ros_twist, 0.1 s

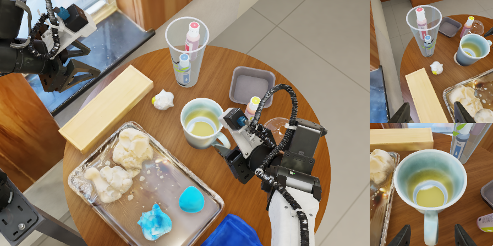R 416 29 97, 5 82 -57, 100 -4 3, 49. L 301 291 242, 72 -27 -64, -35 -94 0, 49. Camera 140 -116 851, 29 29 -91, 70 -72 0

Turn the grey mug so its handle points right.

right_twist: {linear: {x: 0.000, y: 0.003, z: 0.008}, angular: {x: 0.02, y: -0.01, z: -0.02}}
right_gripper: {position: 0.050}
left_twist: {linear: {x: 0.000, y: 0.000, z: 0.000}, angular: {x: 0.00, y: 0.00, z: 0.00}}
left_gripper: {position: 0.050}
